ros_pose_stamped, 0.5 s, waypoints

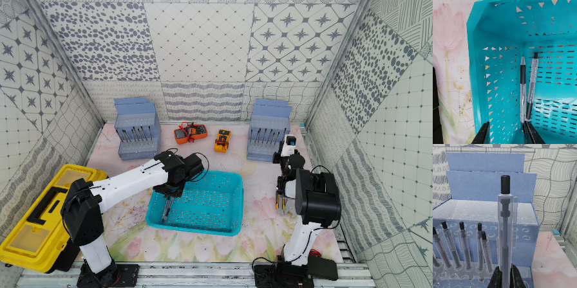R 489 -363 146, 100 -3 -7, -3 -100 2, 8. L 270 123 136, 26 35 -90, -12 -91 -39, 33. Camera -115 -67 888, 63 0 -78, 0 -100 1
right_pose: {position: {x: 0.4886, y: -0.3627, z: 0.1463}, orientation: {x: 0.731, y: -0.005, z: 0.683, w: 0.015}}
right_gripper: {position: 0.0082}
left_pose: {position: {x: 0.2700, y: 0.1231, z: 0.1358}, orientation: {x: -0.971, y: 0.087, z: -0.119, w: 0.189}}
left_gripper: {position: 0.0327}

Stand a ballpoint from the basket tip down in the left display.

right_pose: {position: {x: 0.5017, y: -0.3748, z: 0.1673}, orientation: {x: 0.693, y: -0.077, z: 0.716, w: 0.029}}
right_gripper: {position: 0.0000}
left_pose: {position: {x: 0.2470, y: 0.1256, z: 0.1273}, orientation: {x: -0.970, y: 0.089, z: -0.041, w: 0.221}}
left_gripper: {position: 0.0334}
